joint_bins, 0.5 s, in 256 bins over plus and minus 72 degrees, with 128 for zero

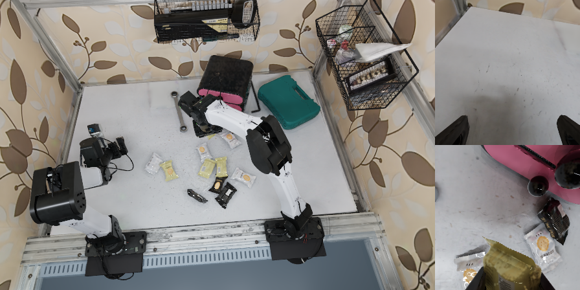R joints 41 124 105 -60 19 31, 384 -43 92, 34 -13 -93, 12 -98 18, 38. L joints 10 89 23 35 5 -4, 373 357 70, 85 6 -52, 14 -98 11, 90. Camera -193 -37 969, 50 -3 -87, -8 -100 -1

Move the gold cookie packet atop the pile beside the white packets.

100 77 56 168 91 115 96 128 128 128 128 128 128 255
